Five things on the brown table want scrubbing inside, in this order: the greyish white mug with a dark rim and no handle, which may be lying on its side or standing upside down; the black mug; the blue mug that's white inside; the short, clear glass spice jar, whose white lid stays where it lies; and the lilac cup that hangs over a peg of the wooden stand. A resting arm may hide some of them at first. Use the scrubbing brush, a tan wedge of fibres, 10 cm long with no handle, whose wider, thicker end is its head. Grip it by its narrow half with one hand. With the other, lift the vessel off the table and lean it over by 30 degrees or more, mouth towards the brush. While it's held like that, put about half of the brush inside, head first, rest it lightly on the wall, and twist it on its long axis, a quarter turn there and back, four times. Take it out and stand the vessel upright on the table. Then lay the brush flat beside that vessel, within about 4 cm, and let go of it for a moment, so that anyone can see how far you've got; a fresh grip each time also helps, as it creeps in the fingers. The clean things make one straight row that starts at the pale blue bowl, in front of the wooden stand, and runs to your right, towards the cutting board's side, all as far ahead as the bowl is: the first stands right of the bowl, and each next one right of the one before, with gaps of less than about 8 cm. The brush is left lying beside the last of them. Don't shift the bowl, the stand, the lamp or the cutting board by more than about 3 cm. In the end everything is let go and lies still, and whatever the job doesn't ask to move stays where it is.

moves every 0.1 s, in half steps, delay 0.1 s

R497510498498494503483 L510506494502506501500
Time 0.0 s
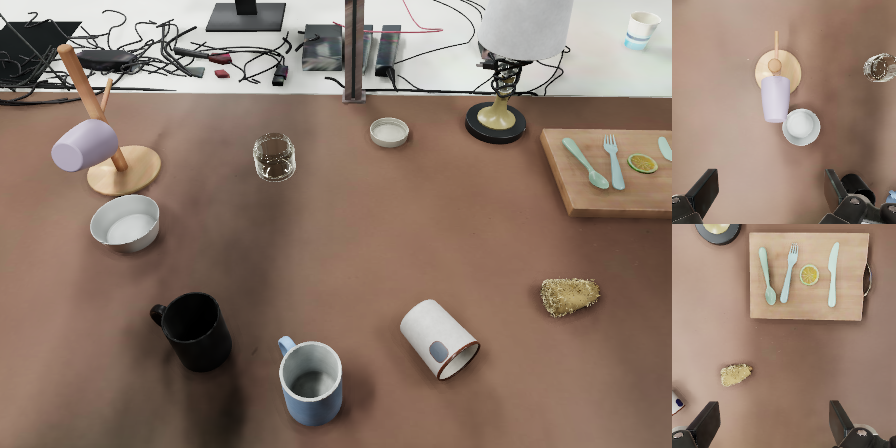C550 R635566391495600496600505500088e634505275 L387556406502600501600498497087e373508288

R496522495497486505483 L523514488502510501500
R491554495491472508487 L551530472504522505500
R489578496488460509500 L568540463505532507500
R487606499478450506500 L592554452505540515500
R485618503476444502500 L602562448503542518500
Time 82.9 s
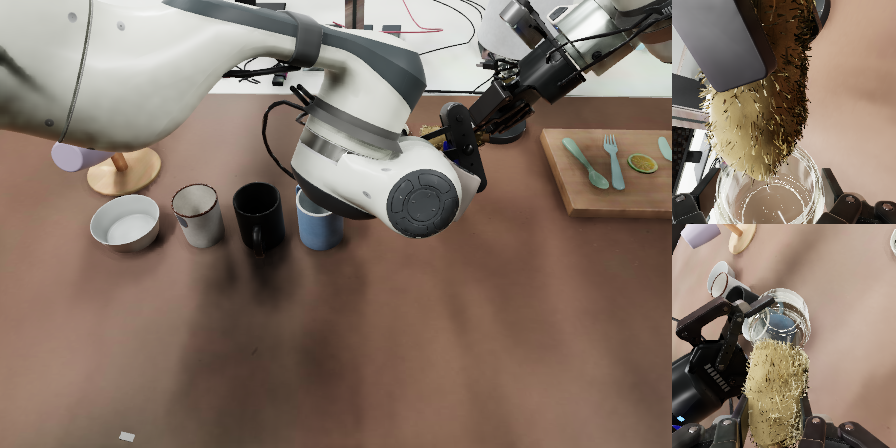C550 R545617392433573491558560554042e624515296 L526630405506552585532580449083e420547311

R500498496 L503496499
R499496497
R498496499
R499496497
hold
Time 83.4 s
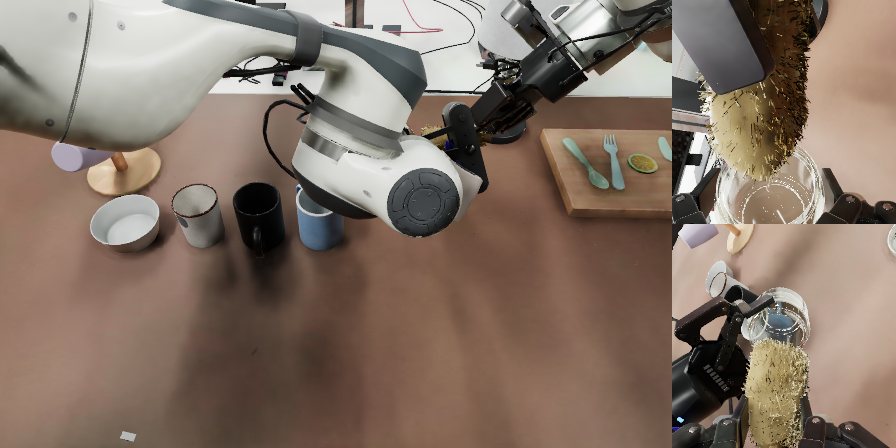C550 R545617392433573491558560554042e624515296 L526630405506552585532580449083e420547311

hold
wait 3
R495504501
R489508503
R471524511
R458534517
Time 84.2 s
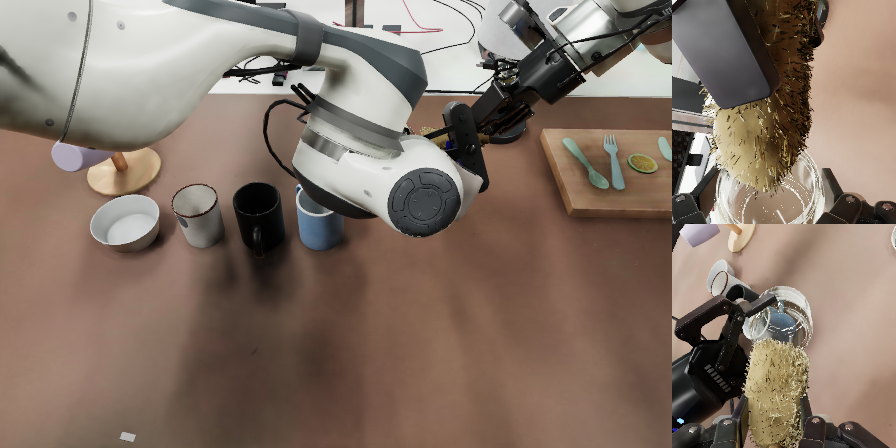C550 R543618392433573491558560555042e623517297 L526630405506552585532580449083e420547311

R447542525
R447538527
R462528526
R475524520
R489514515
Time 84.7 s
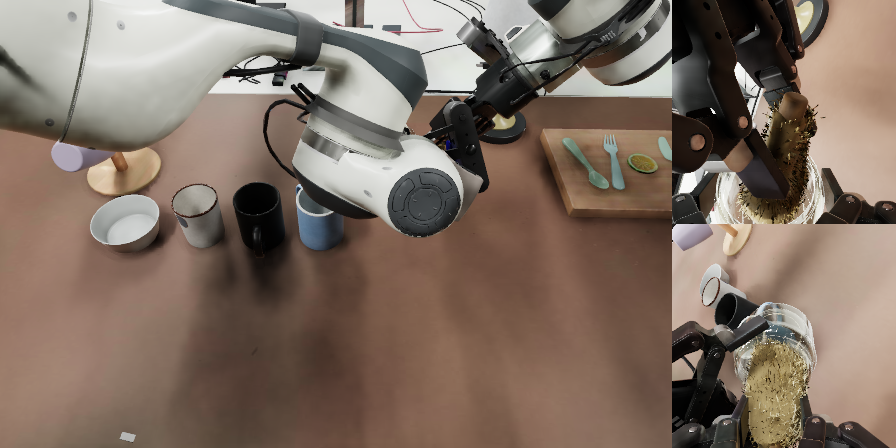C550 R532627397432573491558561554042e619523305 L526630405506552585532580449083e420547311

R494510510
R499508506
R500506504
R500504504
R500504504
R501504503
R501506503
R501504503
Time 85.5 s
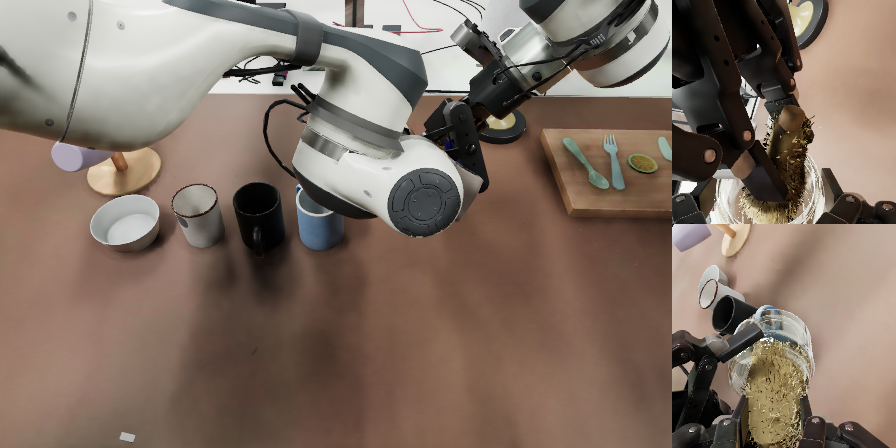C550 R531627398432573491558561554042e619524306 L526630405506552585532580449083e420547311

R501504503
R503502502
R501500498480512507490
R497498494460524514490
R496496491431542527490
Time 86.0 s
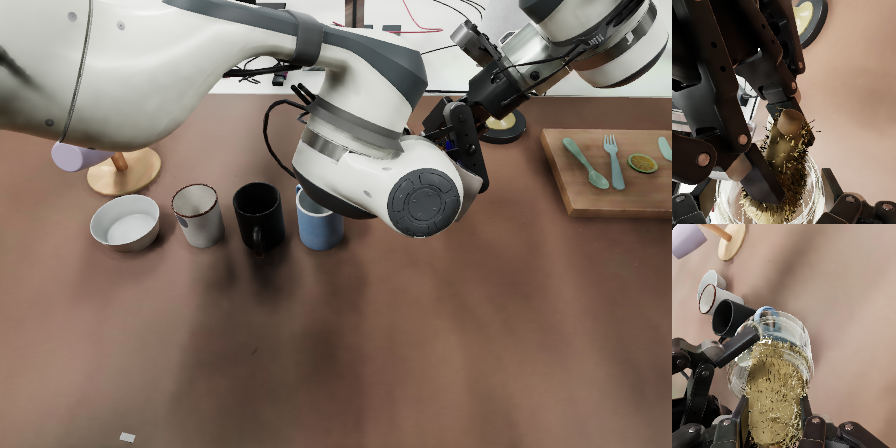C550 R531627397428569487560570540042e620526308 L526630405506552585532580449083e420547311

R493492492414554534490
R493490489407558537490
R490490490408558535490
R488488489408558535490
R486484488408558535490
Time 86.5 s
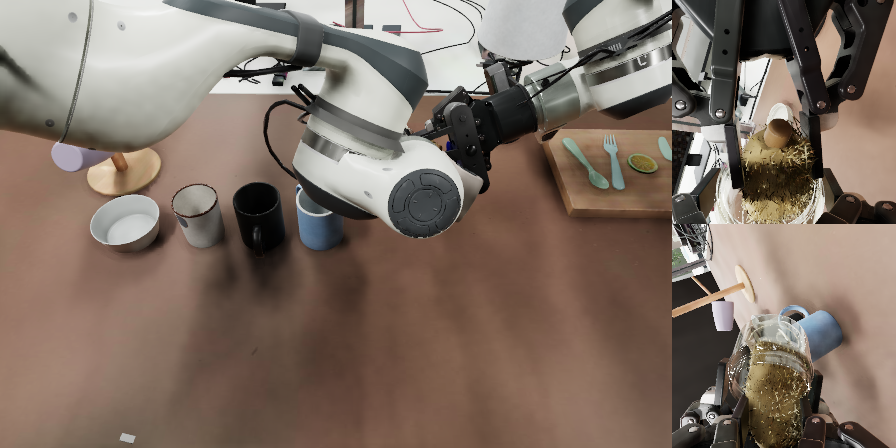C550 R529625397405531491530577444042e626531314 L526630405506552585532580449083e420547311

R490486490428546528490
R493488489449534521490
R491488488474514508490
R494490487494502503490
R494492490
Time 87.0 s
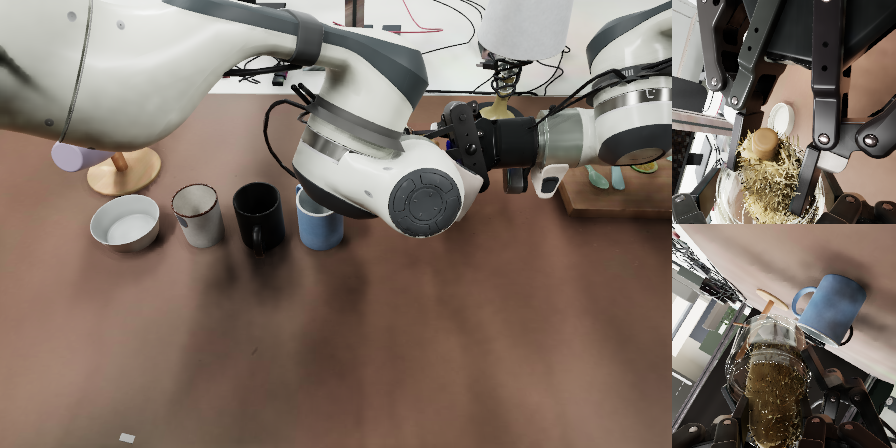C550 R528624397402516508501551414042e629530314 L526630405506552585532580449083e420547311

R494494490
R494496490
R494496490
R496496491
R496496491
R498498492519486495490
R499502490540474486490
R503508495567454476490
R505514496587442469490
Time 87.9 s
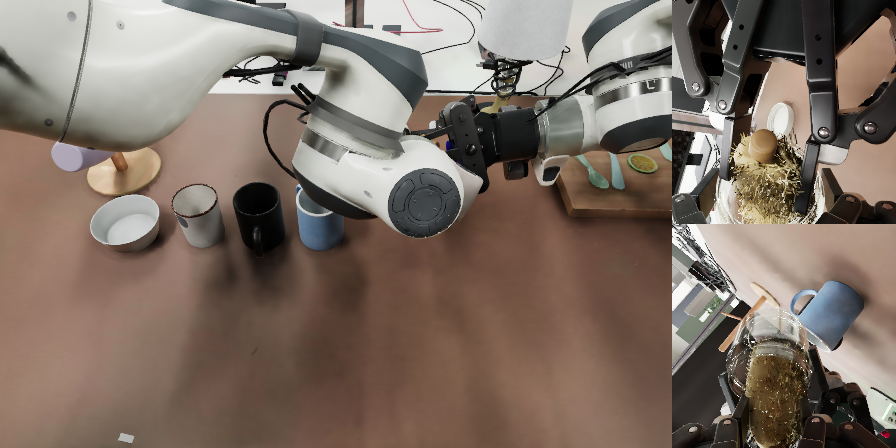C550 R528624396403525496521572434042e627530313 L526630405506552585532580449083e420547311

R509516501592438465490
R508516502592442465490
R509514505593442463490
R510512506593442463490
R509508508572454472490
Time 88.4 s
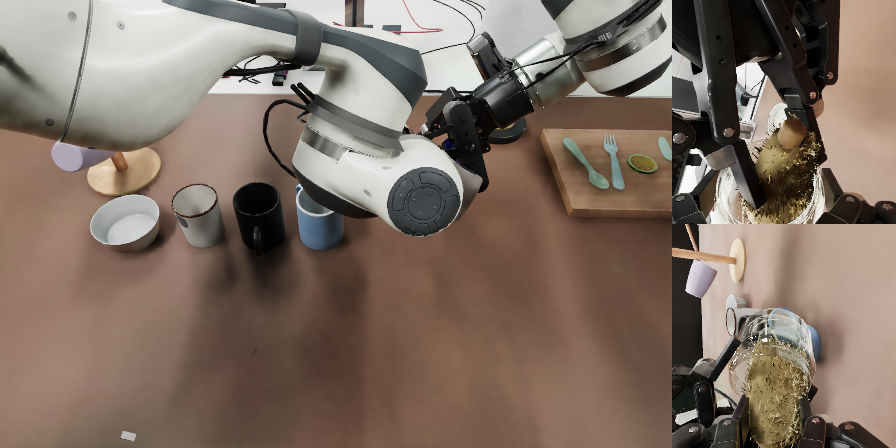C550 R530627397425564485558575531042e621528310 L526630406506552585532580449083e420547311

R509506508553468480490 L500502496
R506502501505496499490 L500504496
R504498498468522512490
R499494495433542528490
R496492495413556535490
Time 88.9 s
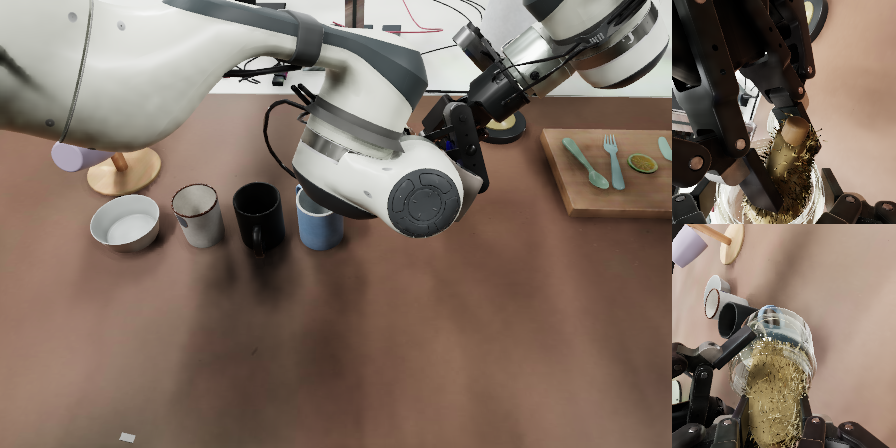C550 R530627397424563485559577523042e620527309 L526630405506552585532580449083e420547311

R491490492407558537490
R490490494408558535490
R488486493408558535490 L498498503
R488484493408560535490
R492486493428548528490
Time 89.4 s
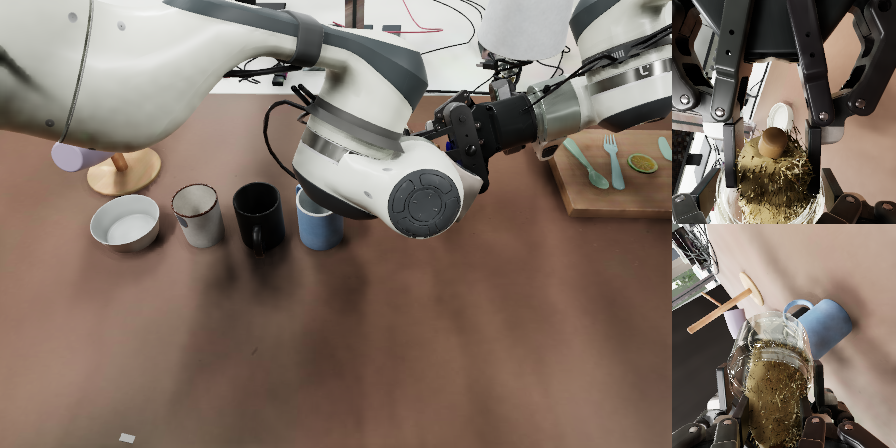C550 R528625397403523497518568429042e627531314 L526630405506552585532580449083e420547311

R492488493448534518490
R493492492495502501490
R497498489534478489490
R502508492565454475490
R505514496585442468490
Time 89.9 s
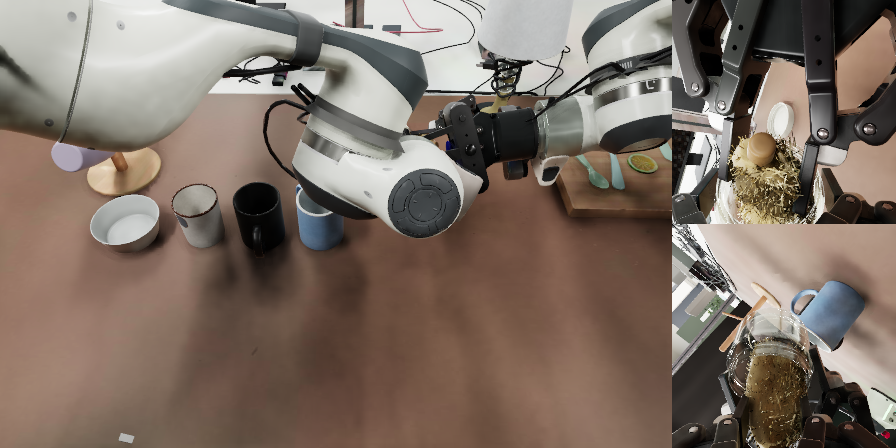C550 R529624396403525496521572434042e627530313 L526630405506552585532580449083e420547311

R506516501592438465490
R508516502592440465490
R511516504592442465490
R512512507593442463490
R508508507573454473490
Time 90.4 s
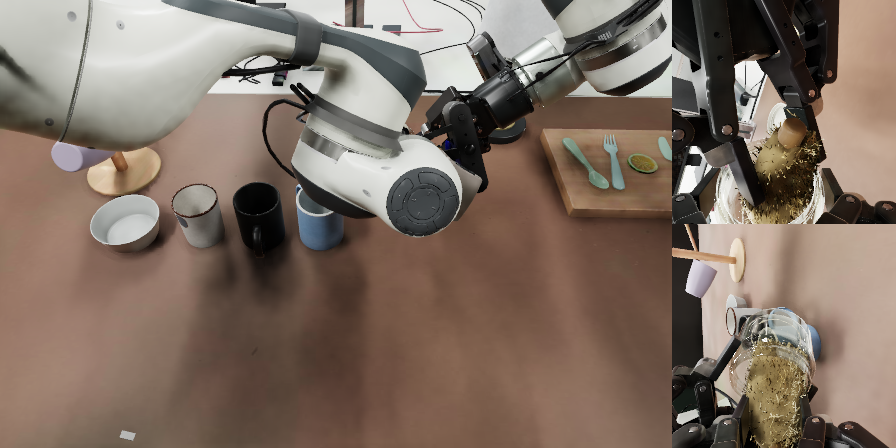C550 R530627397425564484558576530042e621528311 L526630406506552585532580449083e420547311

R509506508553468480490 L502502497
R507504500505496499490 L502502497
R504498498468522512490
R499494495433542528490
R496492495414556534490
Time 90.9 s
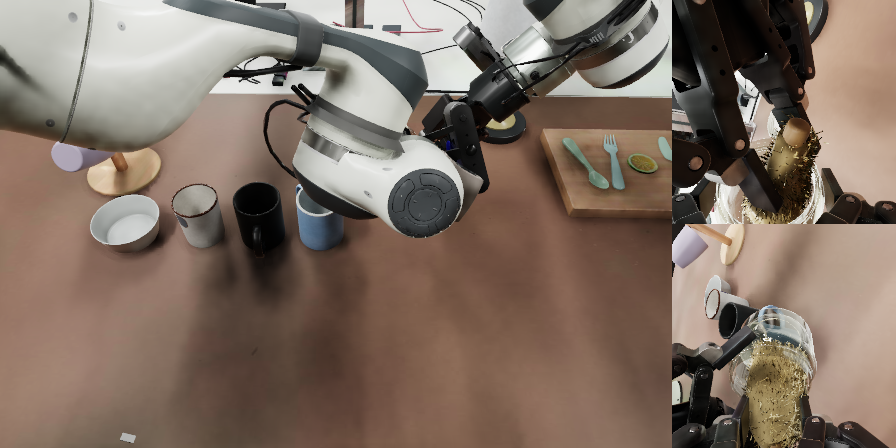C550 R530627397424563485559577523042e620527309 L526630405506552585532580449083e420547311

R491492492406558536490
R489490491408558535490
R489488491408558535490
R491486492408560535490
R491486492428546528490
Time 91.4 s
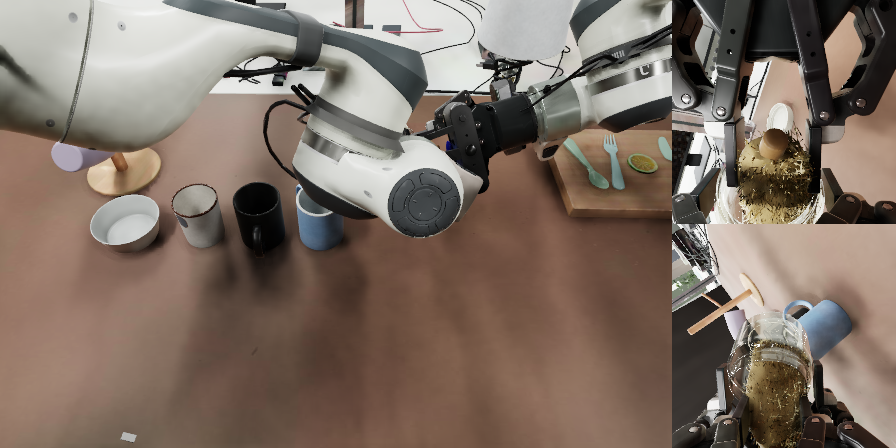C550 R529625397404527494525573436041e626531314 L526630405506552585532580449083e420547311

R491488492449534521490
R493492492495502501490
R495498488535478488490
R502506492566454473490
R506514494585444468490
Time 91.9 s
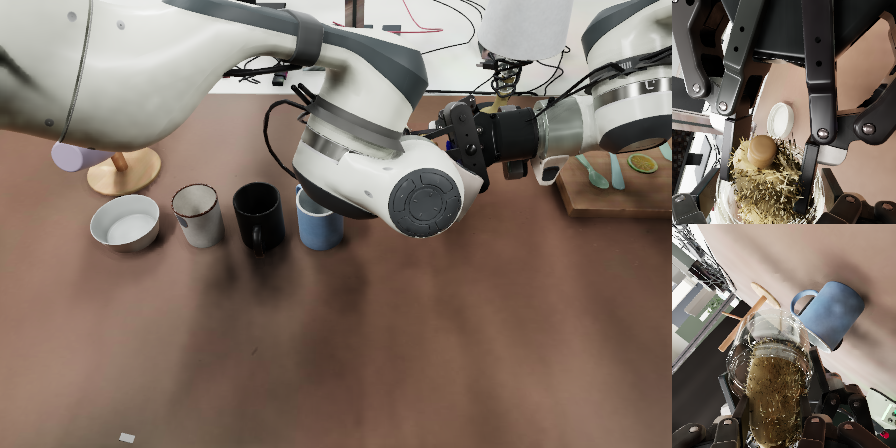C550 R528624396403525496521573435041e627530313 L526630405506552585532580449083e420547311

R508516498592438465490
R508516502592440465490
R510514506592440465490
R512514507593442463490
R509510505572456472490
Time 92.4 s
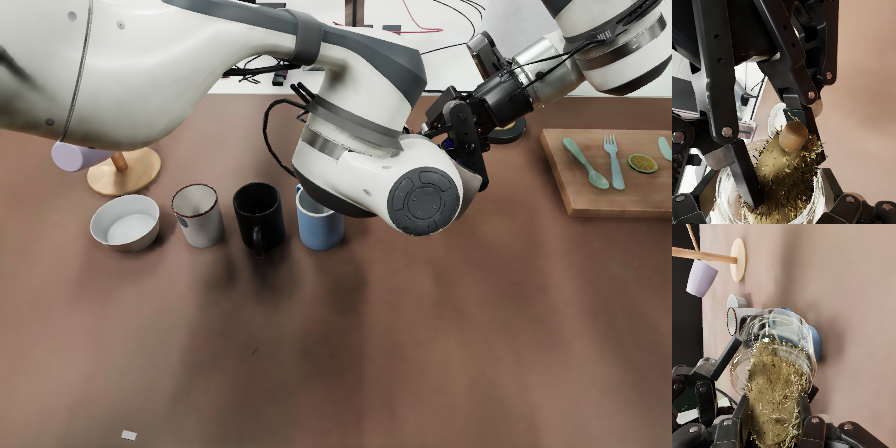C550 R530627397425564484558576531041e621528311 L526630406506552585532580449083e420547311

R509508505553468480490 L500502496
R507504500505496499490 L500504496
R504498500466522511490 L500502496
R500494496431542527490
R496492495414554534490
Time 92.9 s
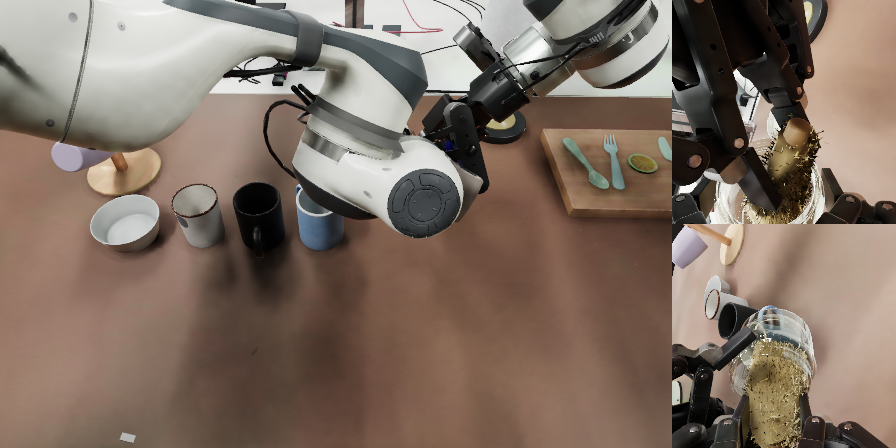C550 R530627397424563484559577523041e620527309 L526630405506552585532580449083e420547311

R491492492407560537490
R489490491408560535490
R487488490408558535490 L498498503
R491486492408558535490
R491488492428546528490
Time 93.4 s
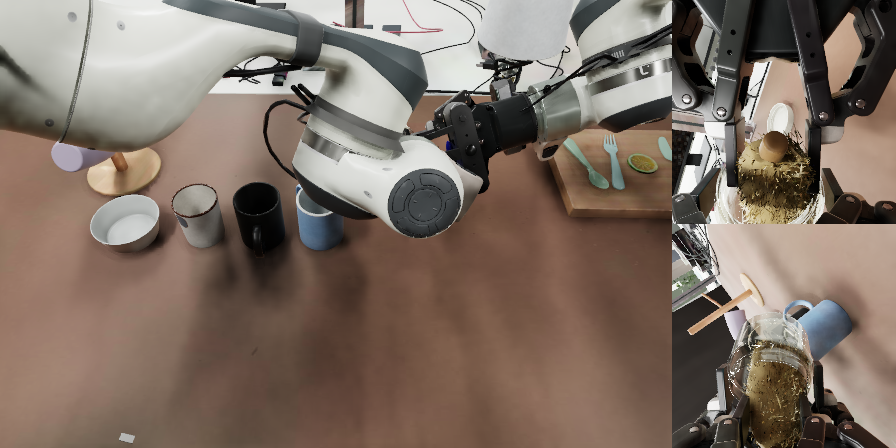C550 R529625397403523497519568429041e626531314 L526630405506552585532580449083e420547311

R491488492449534521490
R493492492495502501490
R497498489535478488490e486496496
R502506492566454473490
R504512493585444468490
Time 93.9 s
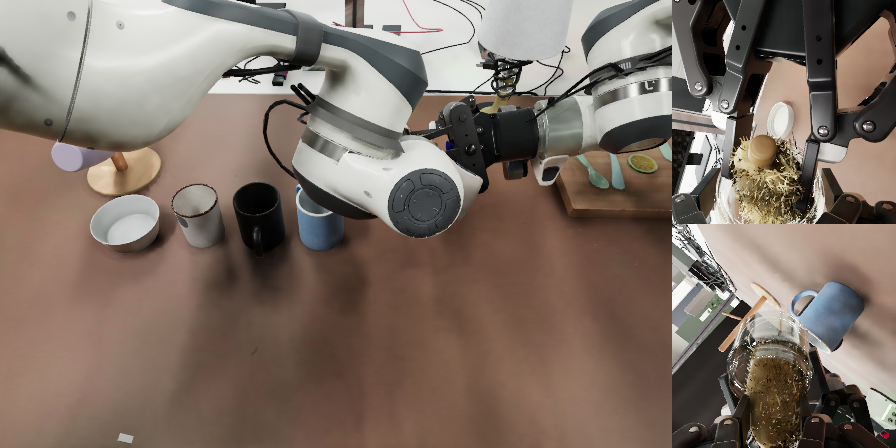C550 R528624396403525496521572434041e626530313 L526630405506552585532580449083e420547311

R508516498592438465490
R510518503592440465490
R511516504592440465490
R510512506593442463490
R509508505572456472490
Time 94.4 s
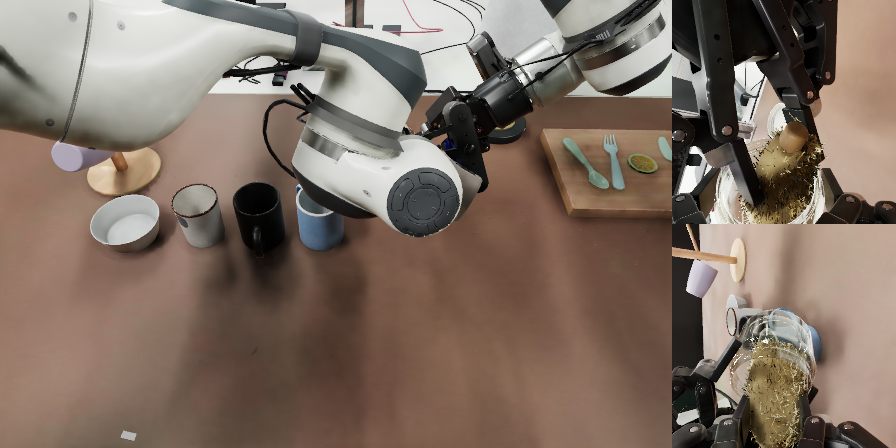C550 R530627397425564484558576531041e620528310 L526630406506552585532580449083e420547311

R508508507554468478490 L500502496
R510506503526484492490 L501504494
R507502504508496498490 L500502496
R506500501
R503498502
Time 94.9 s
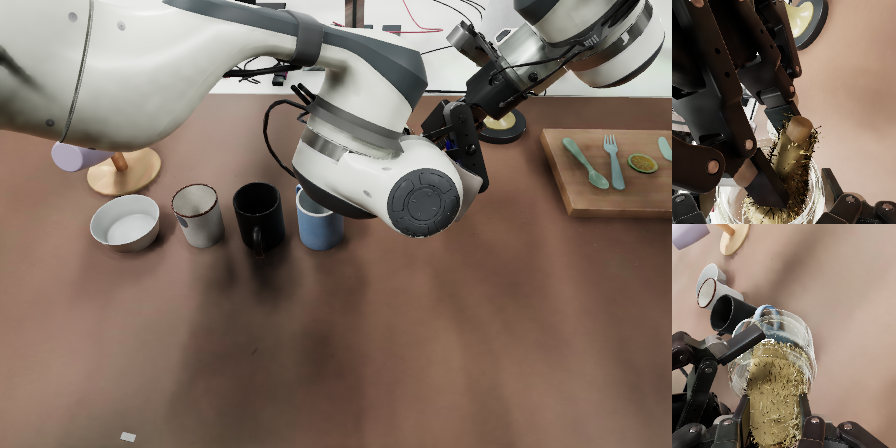C550 R531628398433574490558560555041e617524306 L526630405506552585532580449083e420547311

R503500502
hold
hold
hold
hold
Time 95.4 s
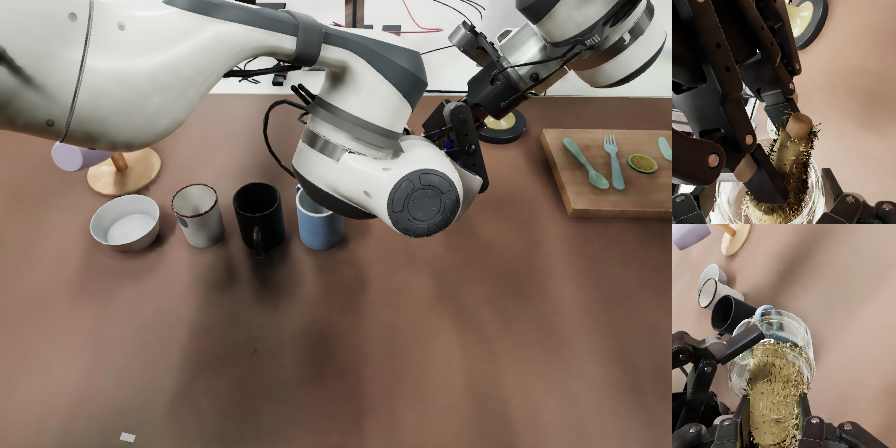C550 R531628398433573490558560555041e618523305 L526630405506552585532580449083e420547312

hold
R505496499 L494504503
R511492497 L487508506
R528482488 L470520513501498498490
R543474481 L459528520
R555466476 L472528509499482481490
R552462474 L500524493498468464490
R550478489503496506490 L525520473500460456490
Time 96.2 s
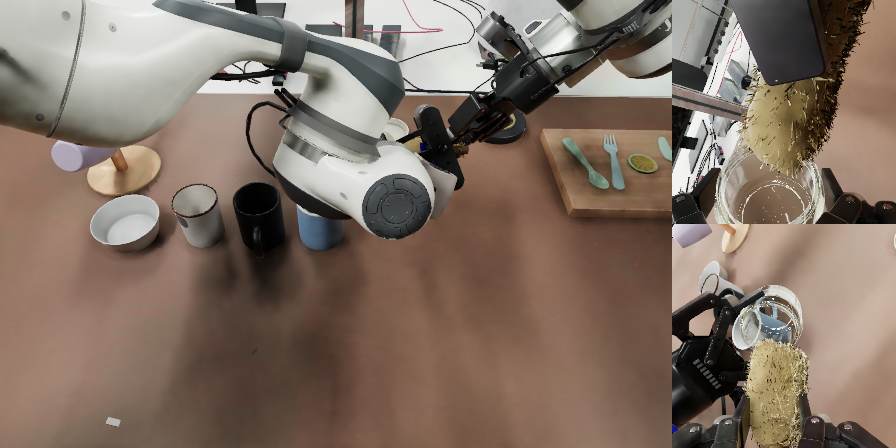C550 R542622394433574491558560555041e622520302 L518635408502553585549574454083e419548312

R561502507507492508490 L530524469502454453490
R579540531512488516490 L523524472504454449490
R584556546515484518490 L519522474505454447490
R568572551524478523490 L512528470506458446490
R554576547530472524490 L506530469506458446490
